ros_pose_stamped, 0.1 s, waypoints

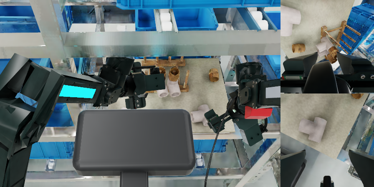R 369 -263 56, 34 5 -94, 46 -88 12, 83. L 455 -25 82, 53 -47 -70, 83 11 55, 52. Camera -47 -7 799, 55 -1 -83, -2 -100 0
right_pose: {position: {x: 0.3688, y: -0.2628, z: 0.0562}, orientation: {x: 0.953, y: 0.245, z: 0.175, w: 0.018}}
right_gripper: {position: 0.0827}
left_pose: {position: {x: 0.4553, y: -0.0250, z: 0.0822}, orientation: {x: 0.666, y: 0.639, z: 0.030, w: 0.383}}
left_gripper: {position: 0.0517}

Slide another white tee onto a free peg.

right_pose: {position: {x: 0.3687, y: -0.2627, z: 0.0562}, orientation: {x: 0.954, y: 0.245, z: 0.175, w: 0.018}}
right_gripper: {position: 0.0838}
left_pose: {position: {x: 0.4468, y: -0.0185, z: 0.0771}, orientation: {x: 0.769, y: 0.534, z: 0.094, w: 0.338}}
left_gripper: {position: 0.0584}
